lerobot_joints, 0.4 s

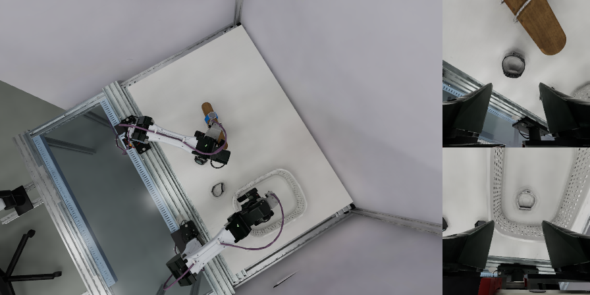R joints 5 80 69 -46 0 0, 329 -275 180, 56 6 -83, 10 -100 0, 85. L joints -48 117 109 -86 -17 -88, 264 40 145, 18 24 -95, 65 -76 -7, 84. Camera 246 -106 1397, 7 10 -99, 86 -51 1
{"right_j1.pos": 5.0, "right_j2.pos": 79.9, "right_j3.pos": 69.4, "right_j4.pos": -45.9, "right_j5.pos": -0.4, "right_j6.pos": 0.0, "right_grip.pos": 100, "left_j1.pos": -47.7, "left_j2.pos": 117.2, "left_j3.pos": 108.9, "left_j4.pos": -85.9, "left_j5.pos": -16.8, "left_j6.pos": -87.9, "left_grip.pos": 99}

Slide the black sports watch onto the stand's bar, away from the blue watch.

{"right_j1.pos": 5.0, "right_j2.pos": 79.9, "right_j3.pos": 69.4, "right_j4.pos": -45.9, "right_j5.pos": -0.4, "right_j6.pos": 0.0, "right_grip.pos": 99, "left_j1.pos": -54.2, "left_j2.pos": 111.8, "left_j3.pos": 93.6, "left_j4.pos": -72.9, "left_j5.pos": -25.4, "left_j6.pos": -84.7, "left_grip.pos": 100}
